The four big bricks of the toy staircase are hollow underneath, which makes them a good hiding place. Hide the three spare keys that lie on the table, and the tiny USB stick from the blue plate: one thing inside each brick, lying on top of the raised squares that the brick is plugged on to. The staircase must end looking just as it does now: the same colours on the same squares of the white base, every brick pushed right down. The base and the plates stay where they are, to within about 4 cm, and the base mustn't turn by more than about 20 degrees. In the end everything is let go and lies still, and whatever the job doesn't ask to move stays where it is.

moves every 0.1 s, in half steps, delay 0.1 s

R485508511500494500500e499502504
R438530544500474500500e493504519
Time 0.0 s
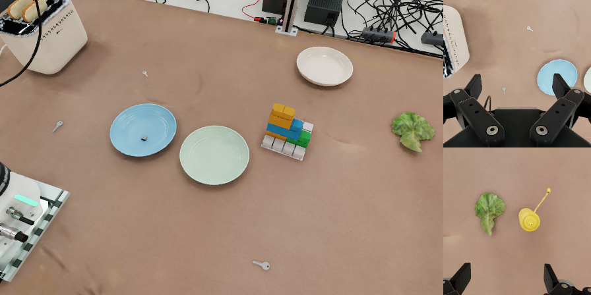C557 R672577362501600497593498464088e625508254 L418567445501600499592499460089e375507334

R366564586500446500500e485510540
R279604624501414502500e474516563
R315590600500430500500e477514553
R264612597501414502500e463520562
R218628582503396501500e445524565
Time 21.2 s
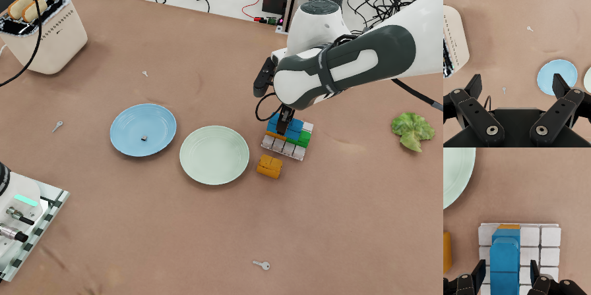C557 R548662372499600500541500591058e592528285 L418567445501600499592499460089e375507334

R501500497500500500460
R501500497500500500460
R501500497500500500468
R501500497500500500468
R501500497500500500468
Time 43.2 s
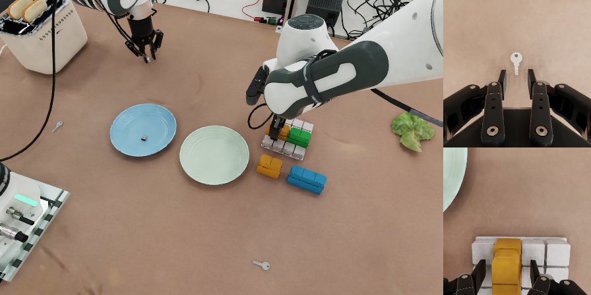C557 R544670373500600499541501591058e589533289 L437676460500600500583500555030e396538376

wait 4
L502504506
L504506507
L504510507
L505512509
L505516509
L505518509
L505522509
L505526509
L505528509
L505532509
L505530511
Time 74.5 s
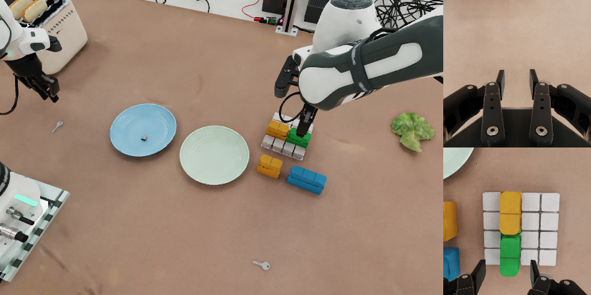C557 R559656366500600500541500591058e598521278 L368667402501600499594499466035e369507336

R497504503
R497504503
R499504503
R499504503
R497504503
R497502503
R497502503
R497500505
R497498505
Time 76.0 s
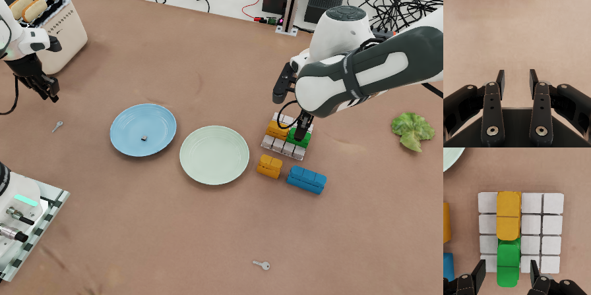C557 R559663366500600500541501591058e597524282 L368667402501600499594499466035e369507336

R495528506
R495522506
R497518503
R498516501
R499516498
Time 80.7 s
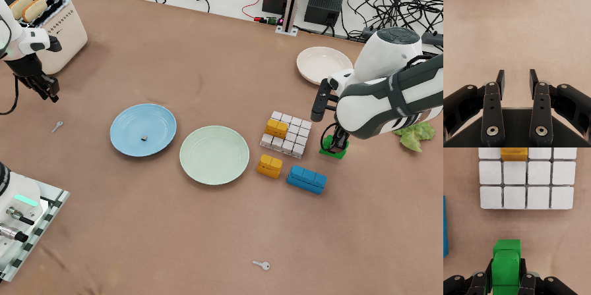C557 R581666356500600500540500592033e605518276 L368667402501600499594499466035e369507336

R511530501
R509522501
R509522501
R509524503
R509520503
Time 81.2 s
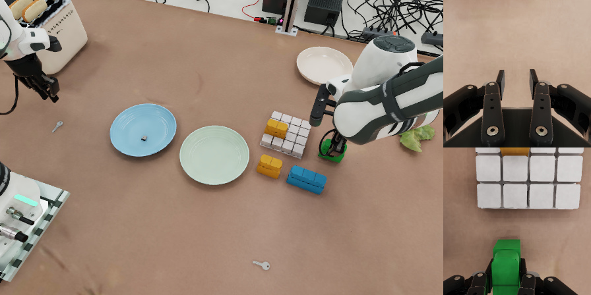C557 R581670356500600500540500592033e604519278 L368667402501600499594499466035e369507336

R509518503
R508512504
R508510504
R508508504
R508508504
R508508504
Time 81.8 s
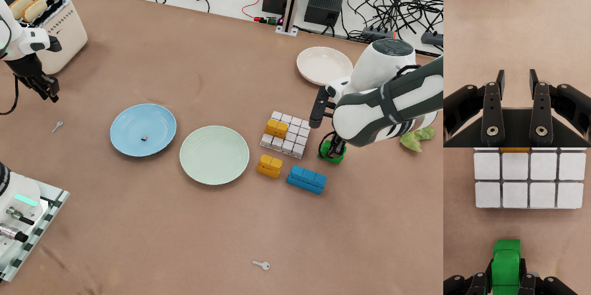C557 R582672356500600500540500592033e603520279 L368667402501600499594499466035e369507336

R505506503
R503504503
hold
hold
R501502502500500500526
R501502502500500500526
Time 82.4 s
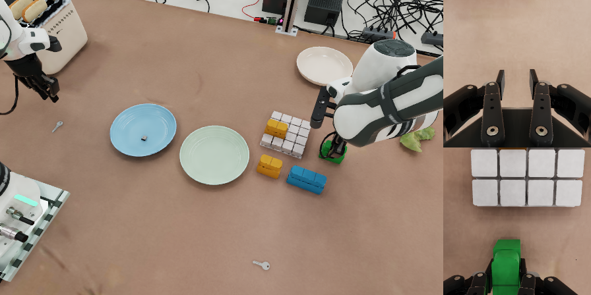C557 R582672356500600500540500592033e603520280 L368667402501600499594499466035e369507336

R501502502500500500526
R501502502500500500518
R498498501500500500506
R496496501
R496494501
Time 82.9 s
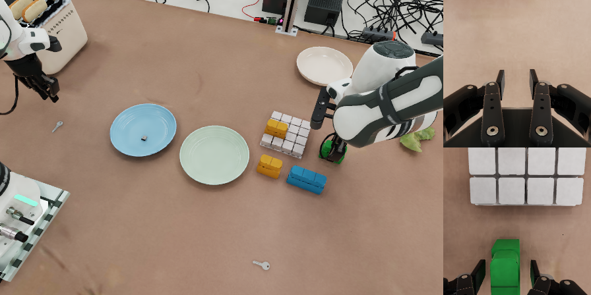C557 R583673356500600500540500592058e603521280 L368667402501600499594499466035e369507336

R497494499
R497496497
R499496496
R499496496
R499496496
R498472494
R498446494
R487412479498498501472
R480384462498498501472
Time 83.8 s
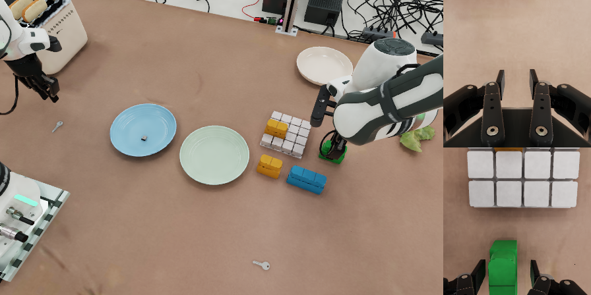C557 R582671357500600501540500592058e604520278 L368667402501600499594499466035e369507336

R458382432498498501473
R440390403500498500489
R429406380499498498500
R427416368
R431426366
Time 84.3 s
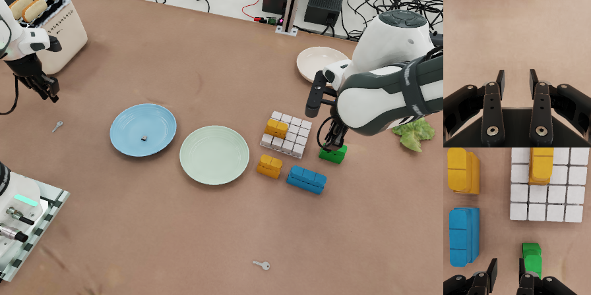C557 R571653348498600500537501593030e606512264 L368667402501600499594499466035e369507336

R436434369501500496500
R437452371503498495500
R437468371
R434482370503500495500
R432490370501500496500
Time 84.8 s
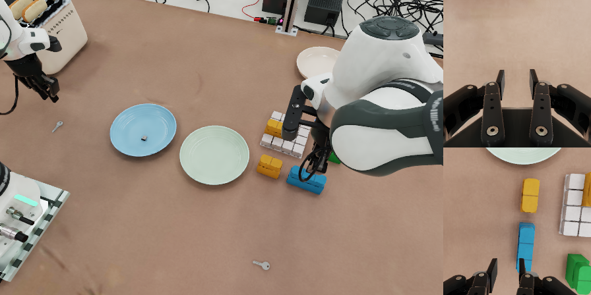C557 R554644326498600499534501594030e609507248 L368667402501600499594499466035e369507336

R432508377
R433522380501500497500
R439550391
R440574403
R443596413503502501500
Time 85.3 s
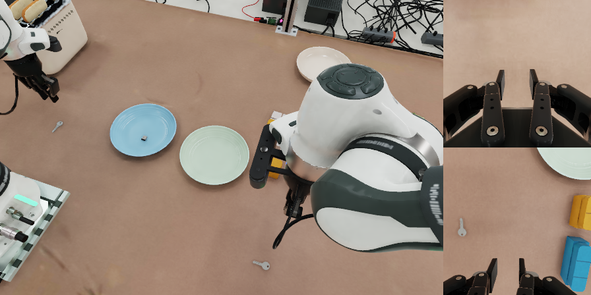C557 R539647304500600499531501595030e607507243 L368667402501600499594499466035e369507336

R441612420502500499500
R441620424
R439620425501498497500
R442606434
R445588444
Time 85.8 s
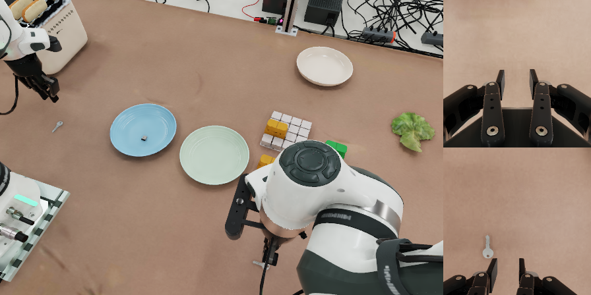C557 R528667286500600500530500595030e595511253 L368667402501600499594499466035e369507336

R459556471
R474532491
R487514506
R493504511
R494502508
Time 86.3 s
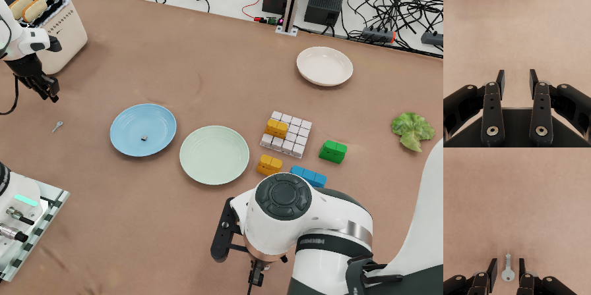C557 R524674282500600498530502595030e587515259 L368667402501600499594499466035e369507336

R495502506
R497502503
hold
hold
hold
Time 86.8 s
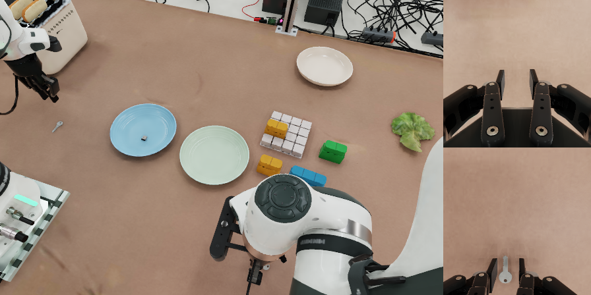C557 R523673283500600500530500595030e587515259 L368667402501600499594499466035e369507336

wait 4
R497506499
R495510497
R494516495
R494518494
R494518495
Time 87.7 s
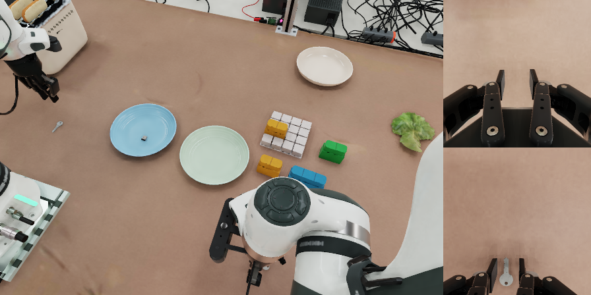C557 R523675282500600500530500595030e586516259 L368667402501600499594499466035e369507336

R495514497
R496512501
R498510501
R498510501
R500500500
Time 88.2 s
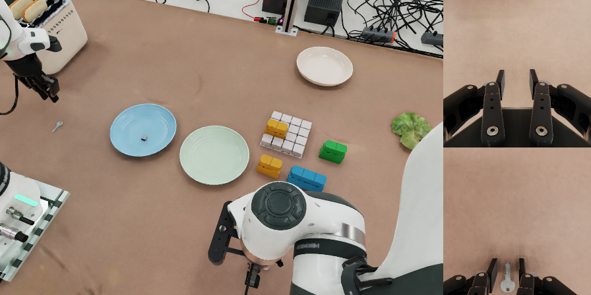C557 R522677282500600500530500595030e584517261 L368667402501600499594499466035e369507336

hold
hold
hold
R500500500500500500470
R500500500500500500470
R500500500500500500471
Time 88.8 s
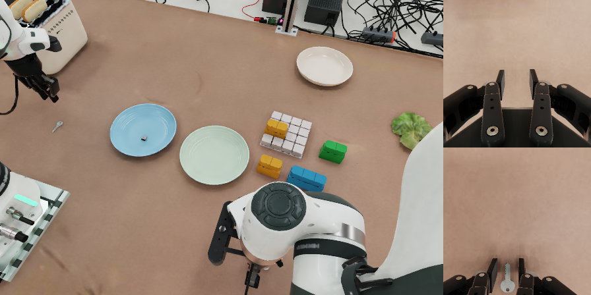C557 R522677282500600500530500595022e584517261 L368667402501600499594499466035e369507336

R504502501500500500487
R504502501500500500493
R504502499500500500493
R504502499500500500493
hold
hold
hold
hold
hold
R503500497
hold
R503498497
R500500500
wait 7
R503474501
R504448501
R515434527
R524422551500502500493
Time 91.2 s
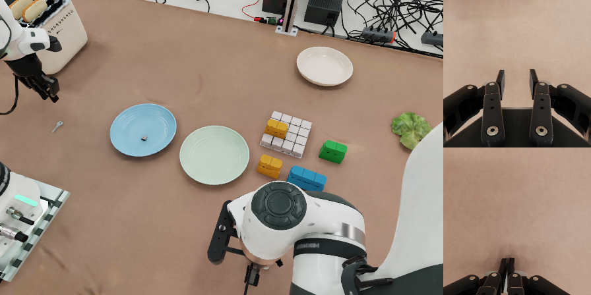C557 R522677282499600500531500595007e585517260 L368667402501600499594499466035e369507336

R535416571
R542418579
R542424579499502498493
R539430578
R527442554
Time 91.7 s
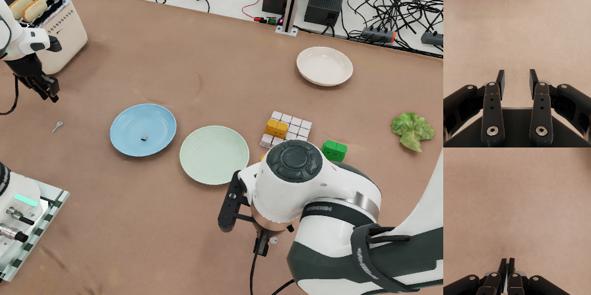C557 R527668296499600501532499595007e592513259 L368667402501600499594499466035e369507336

R524446557498502501493
R524446564
R528444577497502499493
R522448562
R522454564
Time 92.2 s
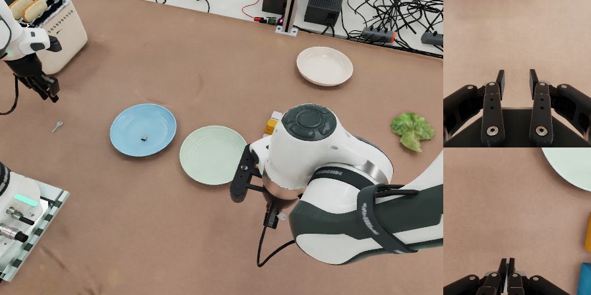C557 R533663309500600502534499594007e596512259 L368667402501600499594499466035e369507336

R523460566496502501493
R526464578
R522470562
R518474566496502501493
R517482568494502502493
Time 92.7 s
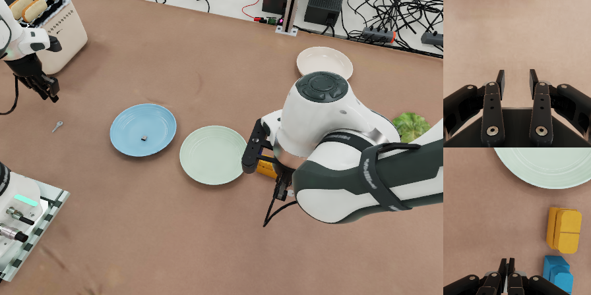C557 R539660322500600503536498593007e598512261 L368667402501600499594499466035e369507336

R519486580494502500493
R512488565494500500493
R512490572492502502493
R513490574492500502493
R516488585492502502493
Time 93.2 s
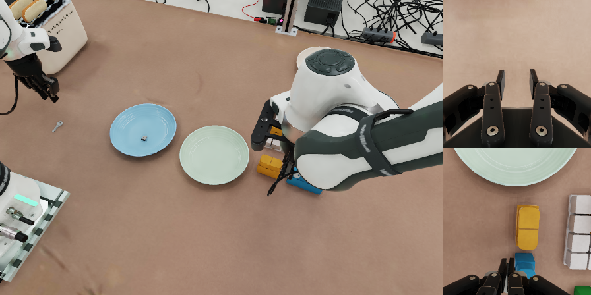C557 R545659335500600503538497593007e599514265 L368667402501600499594499466035e369507336

R510486566494500502493
R509486570494500502493
R510486572492500502493
R516484583492502502493
R509484568493502504493
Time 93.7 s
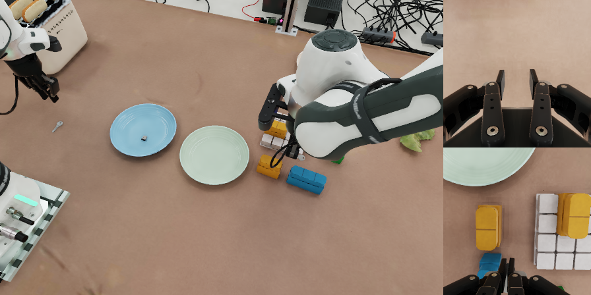C557 R550659348501600503539497592007e598517271 L368667402501600499594499466035e369507336

R510486572493502504493
R509488575493500504493
R512486580493500504493
R506486567493500504493
R500504552493500504493
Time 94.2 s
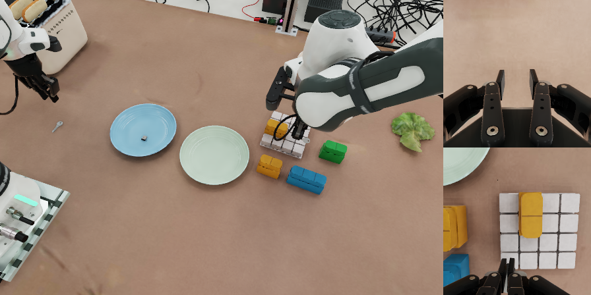C557 R556659362502600503541497591007e598521278 L368667402501600499594499466035e369507336

R492516536493500504493
R489520524493498504493
R486520517494498506493
R483516514495498506493
R483512512496498508493
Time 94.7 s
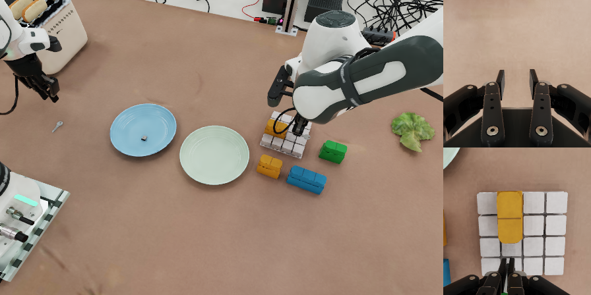C557 R558665367503600501542498591007e597525283 L368667402501600499594499466035e369507336

R483508512498498507493
R483502512498498507493
R484500509498498507493
R484500509498498507493
R484502509500498506493
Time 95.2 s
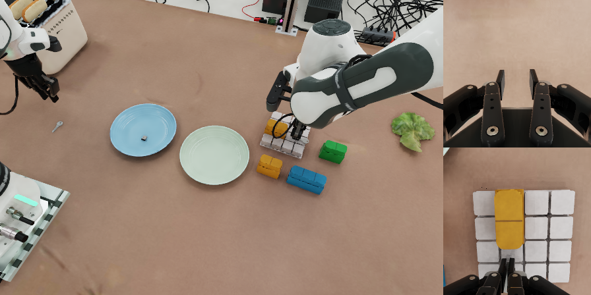C557 R558669367503600500542499591007e597527286 L368667402501600499594499466035e369507336

R484498509500498506493
R486494509500498506493
R486488509500498506493
R486486509500498506493
R486486509500498506493
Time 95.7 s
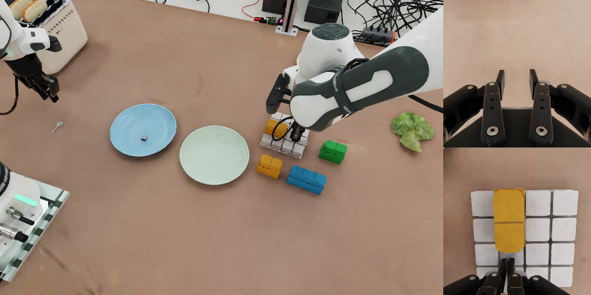C557 R558671367502600500542499591007e596528287 L368667402501600499594499466035e369507336

R485486507498498507493
R487486506498498507493
R489488505
R492490502
R495494497
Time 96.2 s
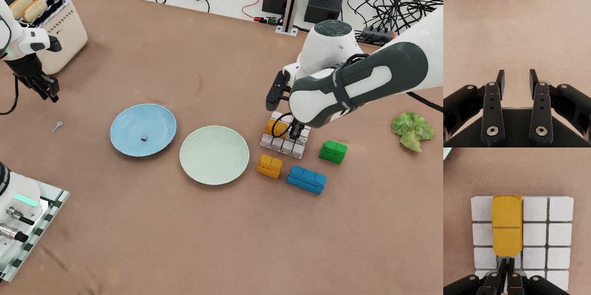C557 R556670368500600501541499591007e596528287 L368667402501600499594499466035e369507336

R498496492
R500498492
R502498493
R503498495
R503498497
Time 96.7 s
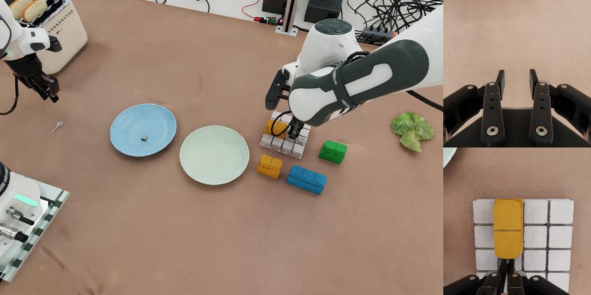C557 R556670368499600500541500591007e597528287 L368667402501600499594499466035e369507336

R501496497
hold
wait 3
R499498503
R497502505
R497504509
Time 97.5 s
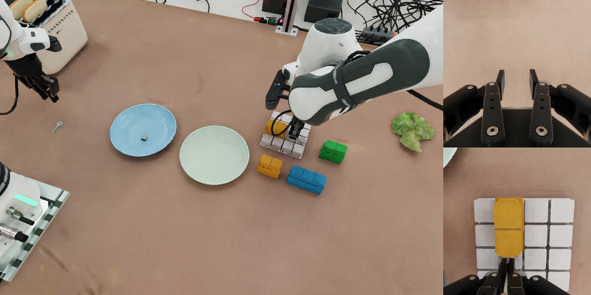C557 R556669368499600500541501591007e597528287 L368667402501600499594499466035e369507336

R495506512
R495510512499498498493
R495514512
R495520510
R495526510
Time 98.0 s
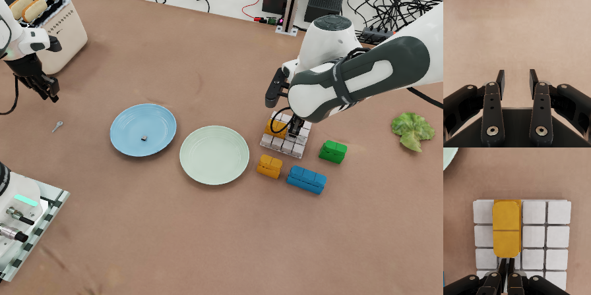C557 R556668369499600499540501591007e597528287 L368667402501600499594499466035e369507336

R497530509
R497532509
R495532510
R495532512
R495528512
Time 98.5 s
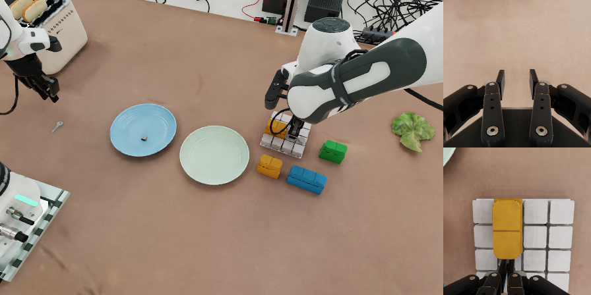C557 R556670368500600498540502591007e596529287 L368667402501600499594499466035e369507336

R495526512
R494522514
R494520514
R494520514
R496520514
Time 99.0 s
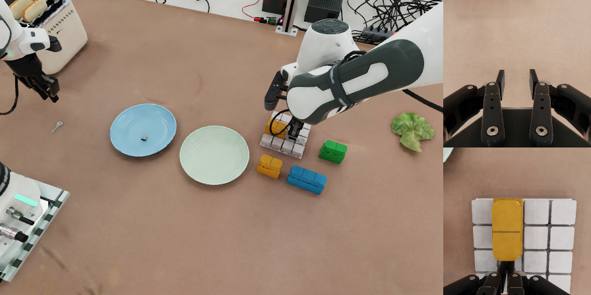C557 R556671368500600498540502591007e596529288 L368667402501600499594499466035e369507336

R495520512
R497518509
R498518507
R500500500500500500493
R500500500
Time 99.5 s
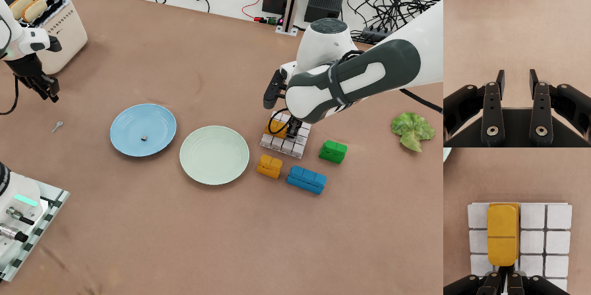C557 R555671370499600499540501591007e596530289 L368667402501600499594499466035e369507336

hold
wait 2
R501500497500500500527
R501500497500500500527
R501500497500500500527
R503500497500500500516
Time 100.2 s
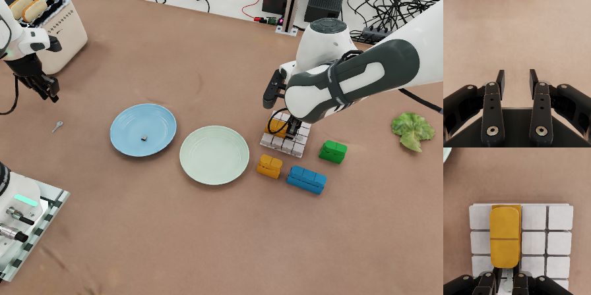C557 R555671370499600499540501592024e596530289 L368667402501600499594499466035e369507336

R500500500
R500500500
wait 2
R500480500
R500460500
R501436497
R503414495
R528408476497500499528
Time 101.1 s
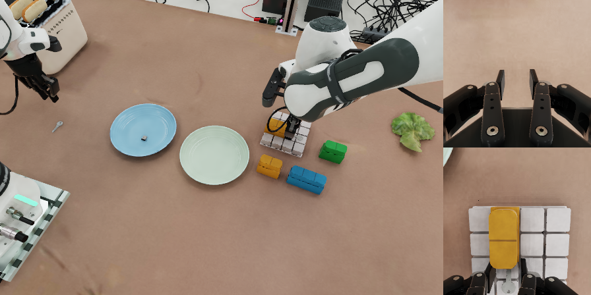C557 R554670371499600500540501592034e596530288 L368667402501600499594499466035e369507336

R553410461497500499528
R588428441498500501528
R618450423498500501515
R634464412
R633470410
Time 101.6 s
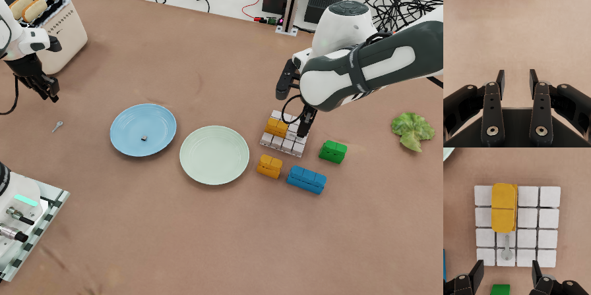C557 R564662368500600499539501592062e601523283 L368667402501600499594499466035e369507336

R612470417
R592470425
R558468444
R531468459
R514470471
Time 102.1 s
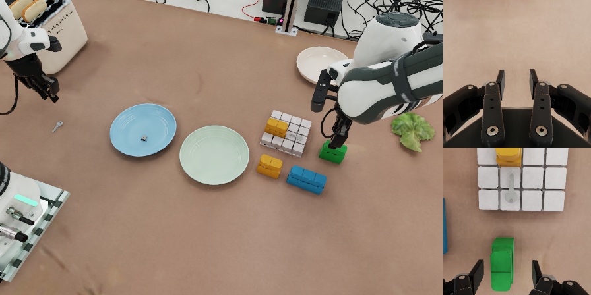C557 R582662359501600498539502592062e607518276 L368667402501600499594499466035e369507336

R505472477
R506474479
R507474481
R506476486
R504482492
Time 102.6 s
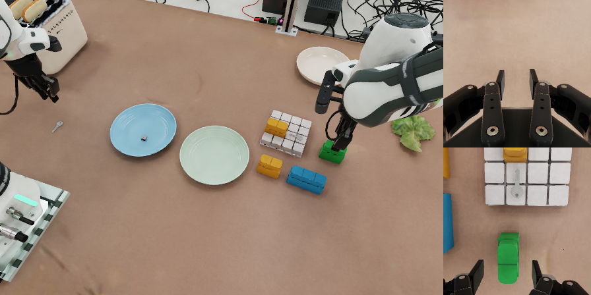C557 R582660356499600498539502592062e608516273 L368667402501600499594499466035e369507336

R504490499
hold
R499506504
R500508506
R497508505
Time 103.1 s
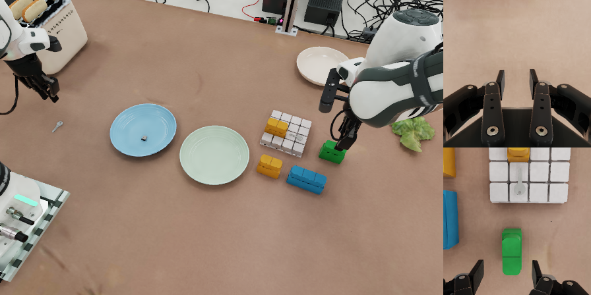C557 R583657355499600500540501592062e609514270 L368667402501600499594499466035e369507336

R497508505
R497508505
R497508505
R497508505
R498506507
R498502507
R498500507
R498498507
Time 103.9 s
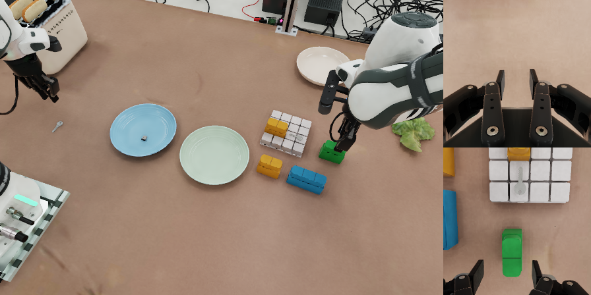C557 R583658355499600499540501592062e609514271 L368667402501600499594499466035e369507336

R497498505
hold
hold
hold
hold
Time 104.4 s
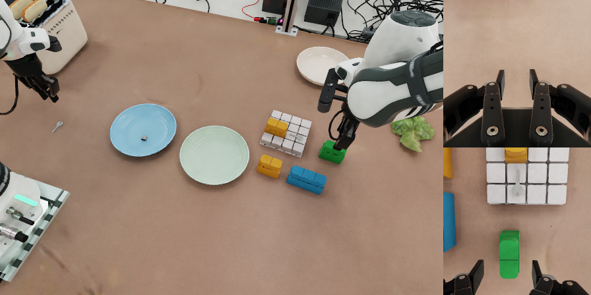C557 R583658356499600500540501592062e608515271 L368667402501600499594499466035e369507336

R499520498
R500538500499498498500
R500540500
R499544504
R498540507
R499536509504496499500
R500530508504496499500
